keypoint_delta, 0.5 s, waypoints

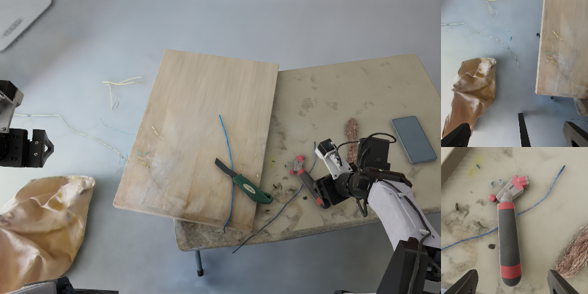R 279 840 313, -19 91 36, 89 1 45, 69. L -383 592 298, 3 90 44, 100 0 -7, 92. Camera 904, 0 89 45, 100 0 0

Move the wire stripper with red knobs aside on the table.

R484543526503501498492500499
